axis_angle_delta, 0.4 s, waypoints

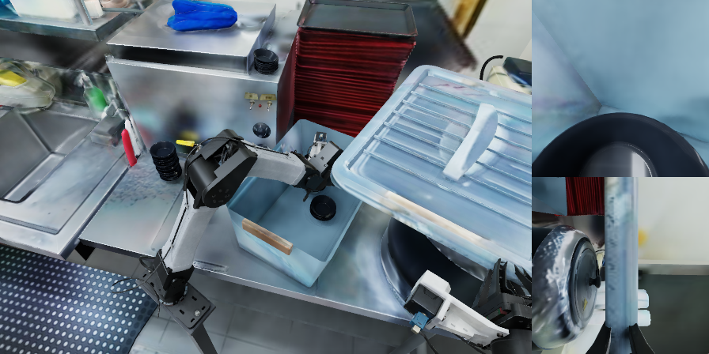R 225 -266 425, 93 36 -1, 0 1 100, 15. L 523 147 90, 71 37 -60, 45 -89 -2, 87. Camera -94 -139 784, 53 41 -74, 61 -79 0

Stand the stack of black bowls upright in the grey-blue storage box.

right position: 0.0 0.0 0.0; rotation: 0.81 0.58 0.09 0.1; gripper: 0.0
left position: 0.0 0.0 0.0; rotation: 0.33 0.94 0.02 0.2; gripper: 9.5
